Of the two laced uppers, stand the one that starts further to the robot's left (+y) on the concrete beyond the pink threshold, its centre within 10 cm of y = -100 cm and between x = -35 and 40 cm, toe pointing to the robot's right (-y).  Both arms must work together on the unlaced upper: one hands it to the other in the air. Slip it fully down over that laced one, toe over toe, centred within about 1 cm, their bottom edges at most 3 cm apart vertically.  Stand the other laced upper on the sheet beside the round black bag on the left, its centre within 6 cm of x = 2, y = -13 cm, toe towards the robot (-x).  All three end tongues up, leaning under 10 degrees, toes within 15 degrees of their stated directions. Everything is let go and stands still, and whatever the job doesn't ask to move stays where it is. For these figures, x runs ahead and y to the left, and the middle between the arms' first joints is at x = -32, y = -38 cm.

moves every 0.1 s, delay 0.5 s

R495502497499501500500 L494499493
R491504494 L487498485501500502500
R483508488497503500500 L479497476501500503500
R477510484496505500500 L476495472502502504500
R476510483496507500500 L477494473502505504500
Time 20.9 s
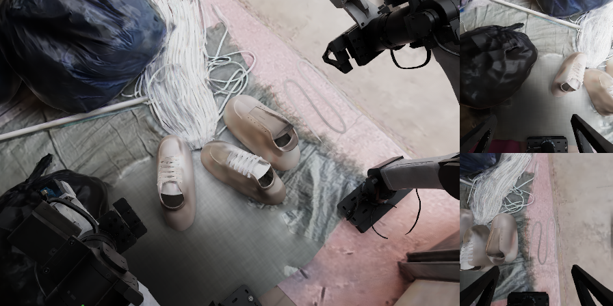C572 R557656357469587537578502563095 L444656265470588536579502561095

R474511483497510501500 L483494481502506504500
R472513483496512500500 L487494489503508503500
R469514482496513500500 L490495493503507503500
R478510489498512500500 L493495497503506502500
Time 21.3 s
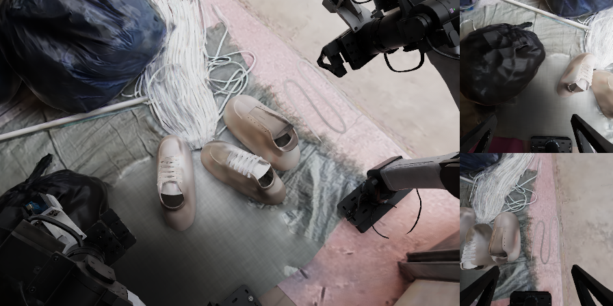C572 R553658355469589534577503563095 L439656259467588534576504565095

R478511490498512500500 L497495501503505501500
R476512488498513500500 L500495505503505501500
R469514483498512500500 L500496505503503500500
R477512488498510500500 L501496504502503500500
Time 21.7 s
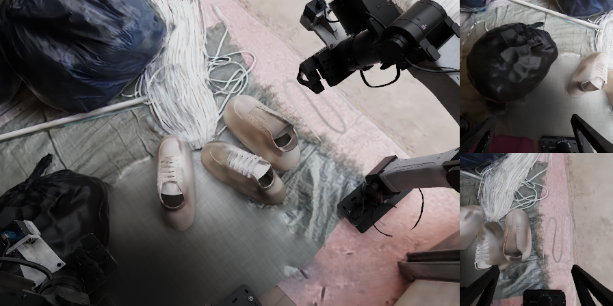C572 R543662347470590531579506561095 L432656250464587534576506565095

R477512489499511500500 L500496504
R475512488500512500500 L501497503
R468514482500511499500 L502499501
R476510488500510500500 L502501500
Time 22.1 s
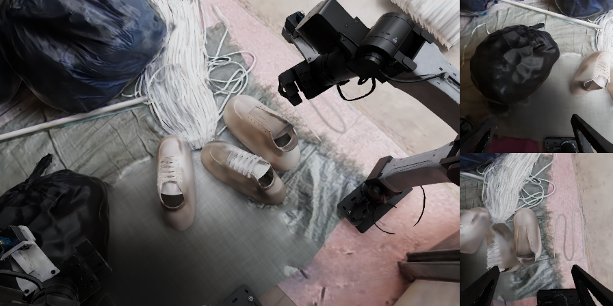C572 R534665341472592529583507556095 L431655249464586536578506562095

R476507490501511501500
R473504489503511503500
R466506483503511502500
R473505489502509502500
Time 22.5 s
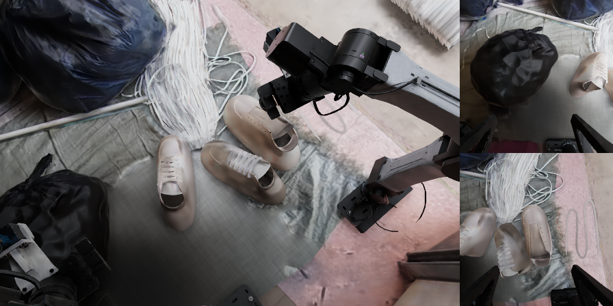C572 R525670334475593528586508550095 L431654250464585538579506561095

R474506490503510502500
R473505489503510503500
R466507483504510503500
R473506488503508502500
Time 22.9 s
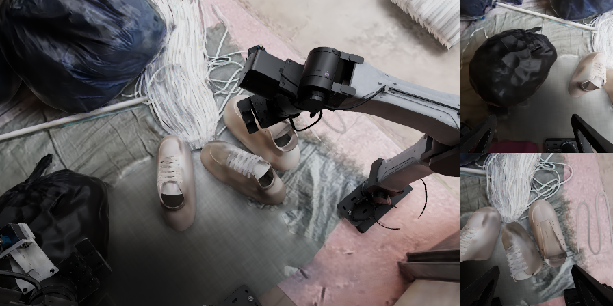C572 R517675328478594528589508545095 L431654250465585538579505561095

R474507489504509502500
R473506489504510503500
R467507483505509503500
R475506487504508502500
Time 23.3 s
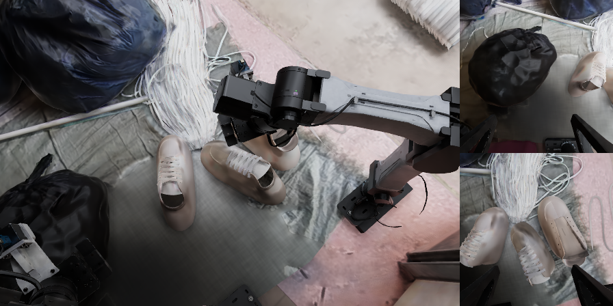C572 R507678322479594529592508539095 L431654250465585538579505561095

R475508488504508502500
R474507488505509503500
R468509484506509503500
R477508487505507501500
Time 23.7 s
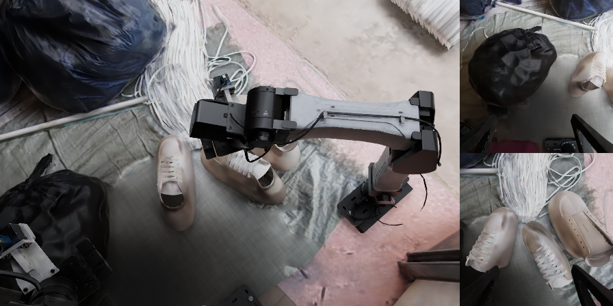C572 R498682316480593531594509534095 L431654250465585538579505561095

R479510488505507501500
R478509489505508502500
R474509486506508503500
R480509488506506501500
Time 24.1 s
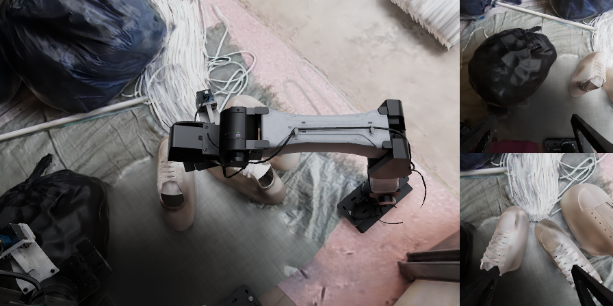C572 R488685310479592533595512529095 L431654250465585538579505561095

R486509490506506500500
R489507494506506500500
R489505496505505500500
R492506496505504500500
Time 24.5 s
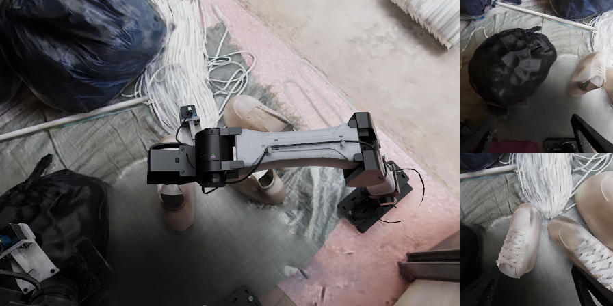C572 R478689304476591535596516524095 L431654250465585538579505561095

R495506497505504499500
R498505498505504498500
R499503500505503498500
R501504500505502498500
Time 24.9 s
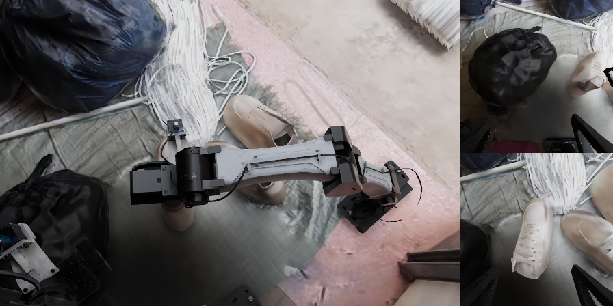C572 R470692299475589537596519521095 L431654250465585538579505561095

R501504500505502498500
R499505499505502498500
R498506498505502498500
R501506500505502497500
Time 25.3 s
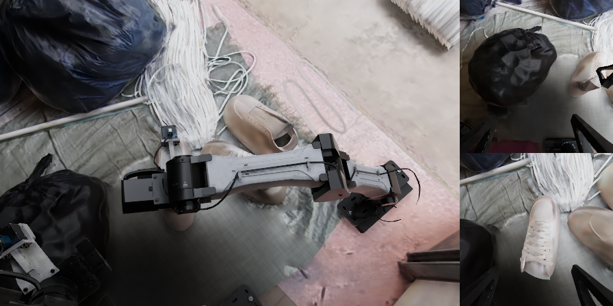C572 R466693297473588538596521518095 L431654250465585538579505561095

R504504502505502497500
R505502503505502497500
R505502504505501497500
R505502503505501497500
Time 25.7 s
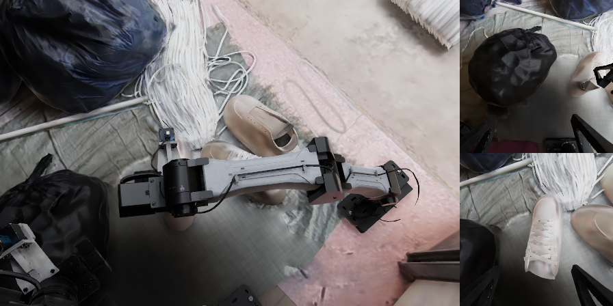C572 R465693296473588539596522517095 L431654250465585538579505561095

R505503503505501497500
R504503502504501497500
R503502502502500498500
R502500502
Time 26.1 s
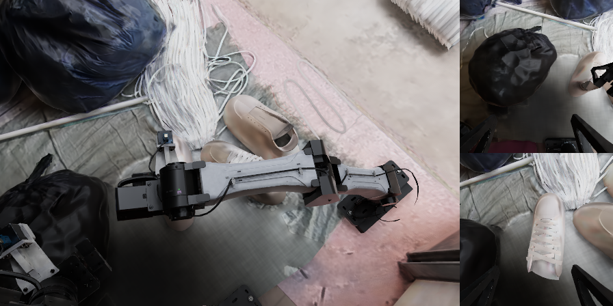C572 R464694295473588539596522516095 L431654250465586538579505561095

R502499502
R502499501
hold
hold
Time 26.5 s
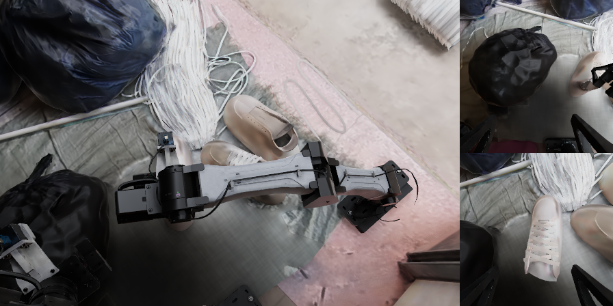C572 R465695296475587542597520517095 L431654250465586538579505561095

R501498501
R500497501
R499496500
R499494500
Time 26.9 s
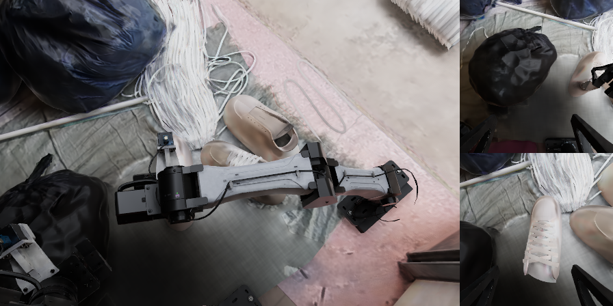C572 R465695296475587543597519517095 L431654250465586538579505561095

R499494500
R500503497500500499500
R501512494500500496500
R500526497501500492500
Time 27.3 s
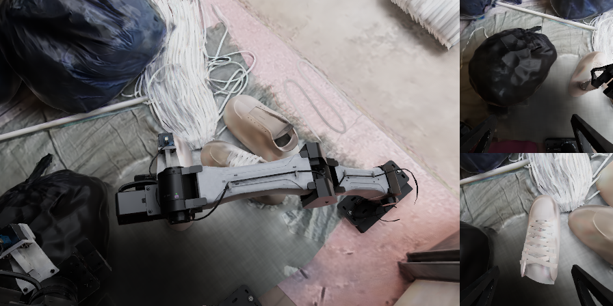C572 R465696296477587543597518517095 L431654250465586538579505561095

R500542500502500488500
R500553504502500485500
R502552509502500485500
R502537509501500490500
R503524509501499493500
R503516506501499495500
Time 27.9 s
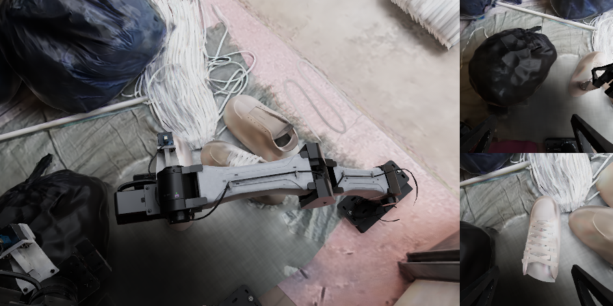C572 R465696296477587543597518517095 L431654250465586538579505561095

R501512503500499497500
R499507501500499498495
R500507501500499498495
R500506501500499498490
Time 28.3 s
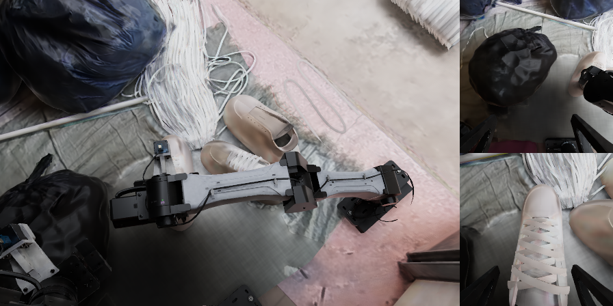C572 R464708297486588545598507517095 L431654250465586538579505561095

R500507501500500498490
R500507501500500498490
R500507501500500498490
R502509501500500497490
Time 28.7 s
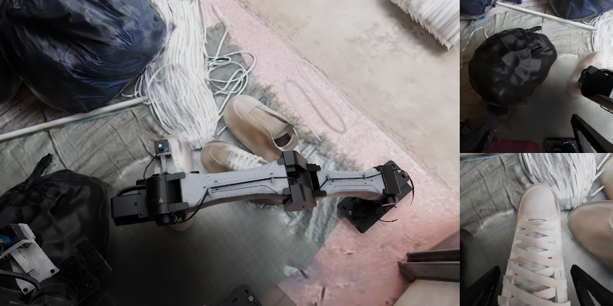C572 R465710298488588545598505517091 L431654250465586538579505561095

R501508500500500498490
R499506500500500499490
R499507500500500499495
R500506500500500499495
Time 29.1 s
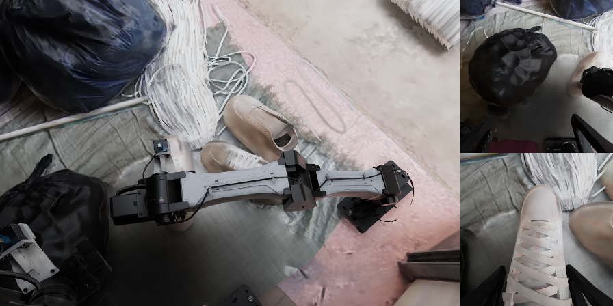C572 R464710298487588545598505517077 L431654250465586538579505561095

R500500500500500500495
R500494500499500502505
R500477500499500506500
R500459500498500510500
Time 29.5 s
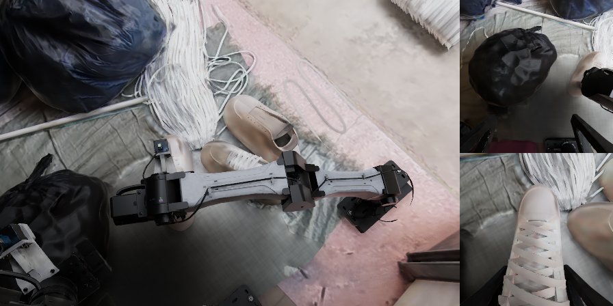C572 R465710298488588545598504518071 L431654250465586538579505561095

R498438500497500515500
R497418499497500521500
R498421499497500520500
R498423498497500520500
R500435498498500516500
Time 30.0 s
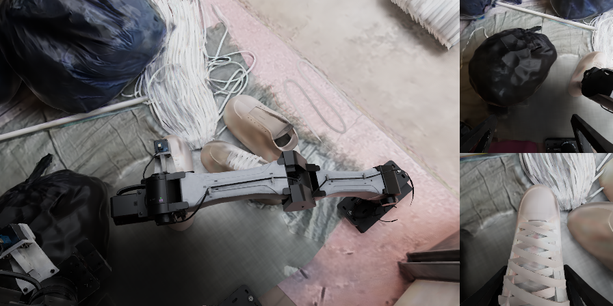C572 R465710298488588545598504518071 L431654250465586538579505561095

R500453499498500512500
R501462499499500510500
R504470499499500507500
R503470499499500507500
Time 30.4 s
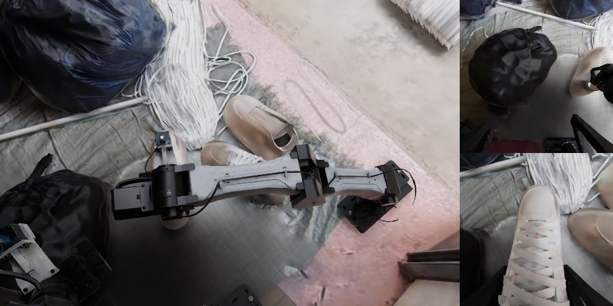C572 R464698298480588544597514517071 L431654250465586538579505561095

R502466499499500508500
R502466499499500508500
R502467499499500508500
R503472499499500507500
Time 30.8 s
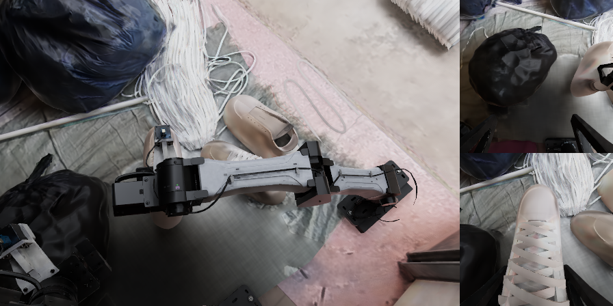C572 R464692298475587543597520517071 L431654250465586538579505561095

R502481499499500505500
R501494499
R499507499
R498513499
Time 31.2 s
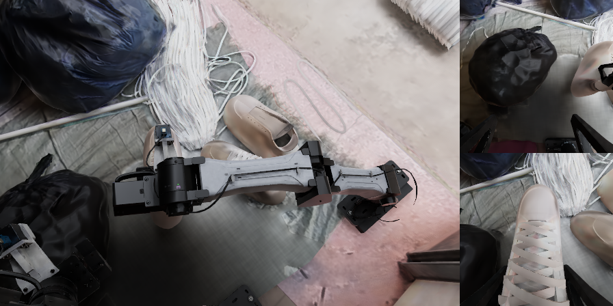C572 R464690298473586543596522517071 L431654250465586538579505561095

R497510499
R497506499
R497505499
R498505500
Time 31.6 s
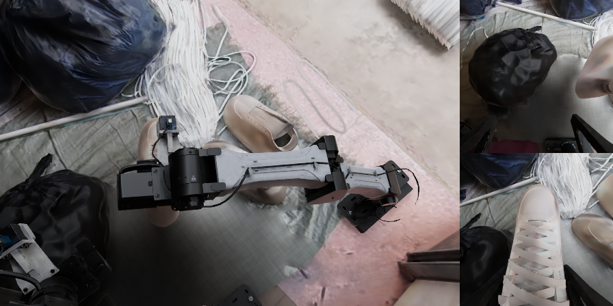C572 R465681298467585542594528517071 L431654250465586538579505561095

R499505500
R499505500
R499505499
R499505500
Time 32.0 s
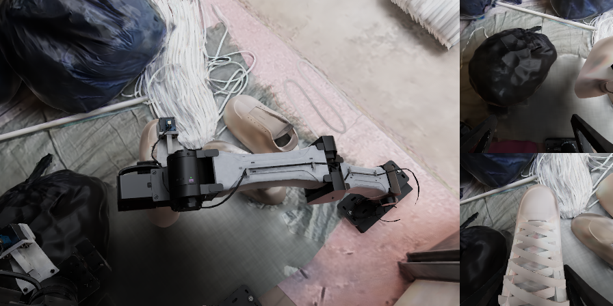C572 R465683298468585542595528517071 L431654250465586538579505561095

R499504500
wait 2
R500497500
R501496500
R501497500
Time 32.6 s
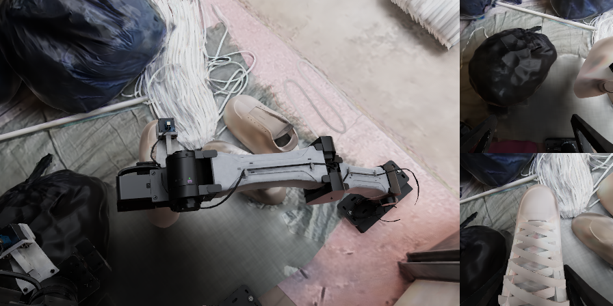C572 R464684298468585542595527517071 L431654250465586538579505561095

R501497500
R507494504501501500500
R513491507501502499500
R525484513501505499500
R535473518500507501500
R540464523500508503500
R540461525500509505500 L503501503
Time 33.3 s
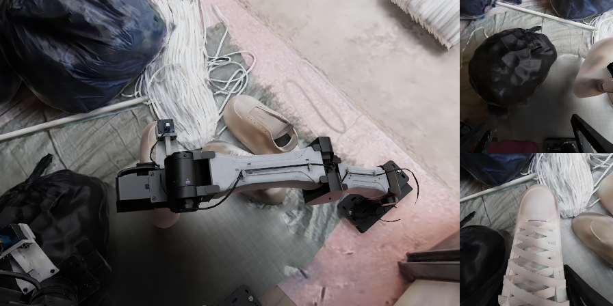C572 R464685298469585542595526517071 L431654250465586538579505561095

R538465524501509505500 L505502505501500499500
R539472523501509503500 L507503507
R530480517501507502500 L507500506501499499500
R532481519501507502500 L513500511501498498500
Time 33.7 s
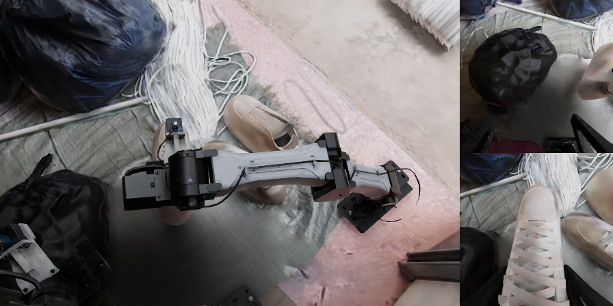C572 R471686301476587543597520514071 L431654250465586538579505561095

R537481520502507502500 L518502515501498498500
R544479523502508501500 L524504520502498497500
R534479519502507503500 L519502514502497498500
R534480520502507503500 L520502516502496497500
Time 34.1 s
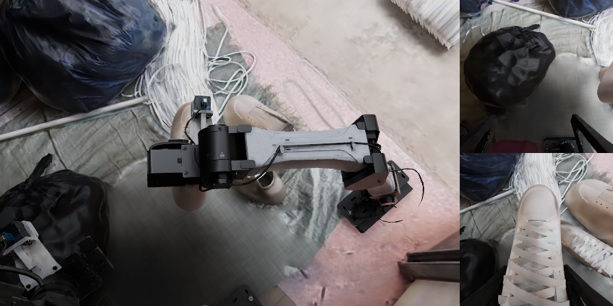C572 R482676307476587544597524506071 L432656251467586538580504560095

R538485521502507501500 L522505521501495496500
R544486524502508501500 L529508527501496495500
R536486519502507502500 L521505519501495496500
R536485518502507502500 L520504517502493497500
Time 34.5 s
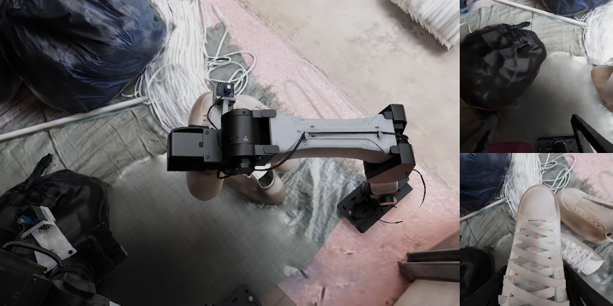C572 R492673313479587545597524499071 L437659257472588539581500558095

R538488519502507502500 L521505519502493497500
R545491523502508500500 L528508526501495496500
R537491519502507500500 L520504519501494497500
R536491517502506500500 L518504519501493497500
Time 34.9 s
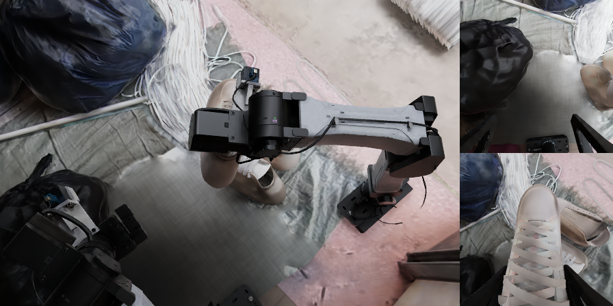C572 R502669319481586546596526492071 L446662266477589539582496557095

R538496518501506499500 L519507521501493496500
R546500521501507497500 L524511527500494495500
R537498517501505498500 L518510521499494496500
R536499514501503497500 L516510522499493496500
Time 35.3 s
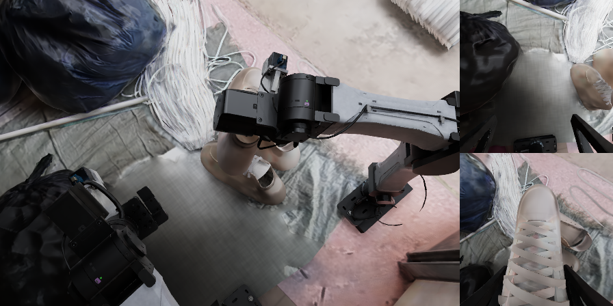C572 R512666325482586548595528485071 L454665274482590539582492557095

R538502515500503496500 L519510524499493496500
R544506518500504494500 L524512528499494496500
R535504514500503496500 L518509522499495497500
R534503512499502495500 L516509522499494497500
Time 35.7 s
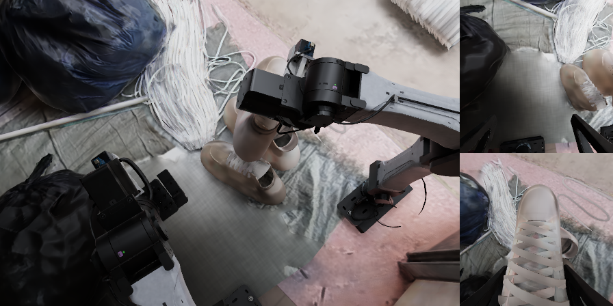C572 R523664331486586550593529476071 L462667281486591539581488558095

R535505513499503494500 L518508524499494497500
R542507516498504493500 L524509529499494497500
R535506512498502494500 L518504524500495498500
R534507511498502494500 L517502525501494499500
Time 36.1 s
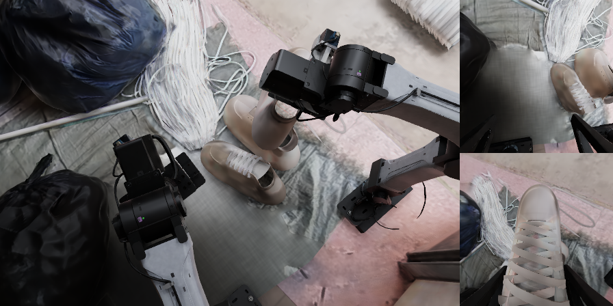C572 R534665337492586550591527469071 L470671290490592537580485559095

R535510511497501494500 L518501527501494499500
R540513513496502493500 L523503532501495499500
R531510511497501495500 L518503525501495499500
R527511510498500496500 L518504524500495499500
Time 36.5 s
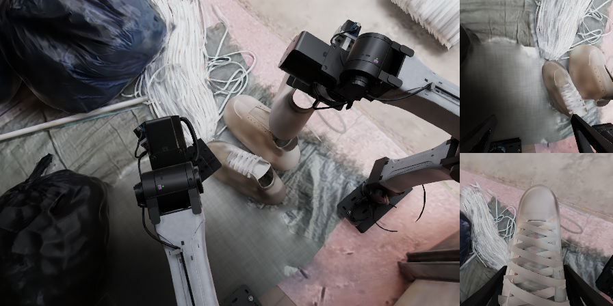C572 R545666343499587550590523462071 L478677297494594533578484560095

R528515512498500496500 L519503526500495500500
R534519515497502496500 L524504532500495500500
R526514512498501497500 L519504525500496500500
R523513512499500499500 L518505524500495500500
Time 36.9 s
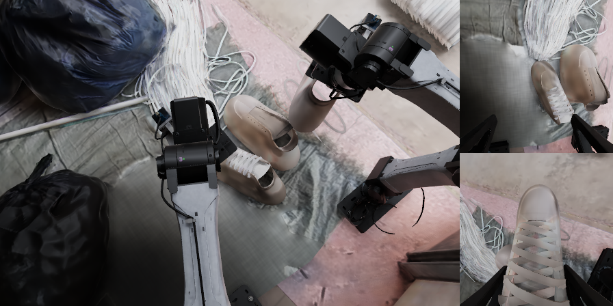C572 R557669349508588547588516455071 L486680306496595532577483562095

R525515513500500500500 L519504525500495500500
R532519516500502500500 L523506531499495500500
R524514513 L520506523499496500500
R521513514501499500500 L519508521498496500500
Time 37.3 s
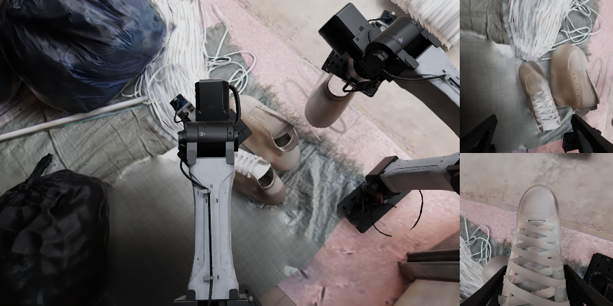C572 R567674353515589543585510449071 L494683314498595530576482563095

R523514517501499500500 L519507521498496501500
R530518519501502500500 L523507528498496501500
R523514515 L519508519497497501500
R520514516501499500500 L516509513496496501500
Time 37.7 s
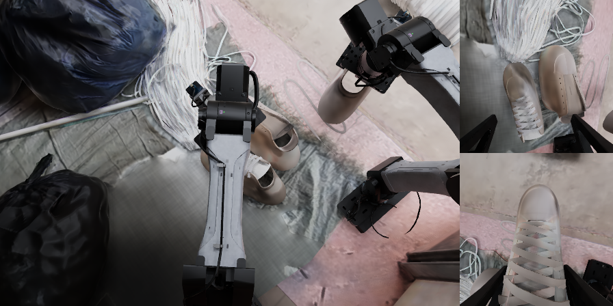C572 R577679358519590540582508443071 L502686323499595530574481564095

R523516518501500500500 L513507511496496501500
R529521521500502500500 L516506516497496502500
R523519517 L513507511497497502500
R521518518501499500500 L509508503495497502500
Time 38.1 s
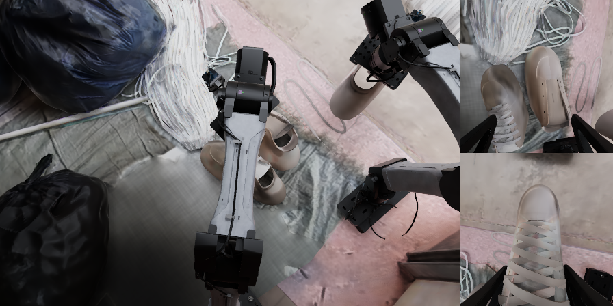C572 R587684362522590538578507438071 L509689333500595530573479565095

R523517520501500500500 L504506499495497503500
R529520522501502499500 L503503501497497502500
R523517518 L502503500497498503500
R522517518501500500500 L501504496497498503500
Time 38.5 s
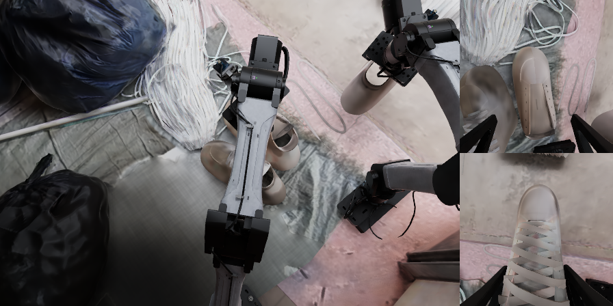C572 R596688367524590536575506434071 L515691340501595530572479566095

R525517520501501500500 L499503495497499503500
R532521522501503500500 L497503495497498503500
R524516519 L497503495497499503500
R521516520503500499500 L497503495497499503500
